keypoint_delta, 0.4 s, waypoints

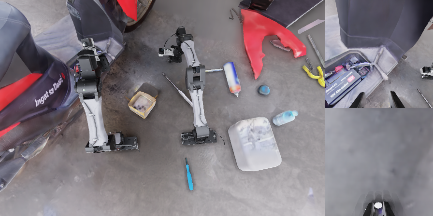R 47 1283 679, -44 90 -3, -4 2 100, 14. L -279 872 480, -8 57 82, 98 -12 17, 32. Camera 1298, 0 96 27, 100 0 0

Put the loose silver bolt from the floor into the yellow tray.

R424382367510507526523507512 L500500500504499501496500499
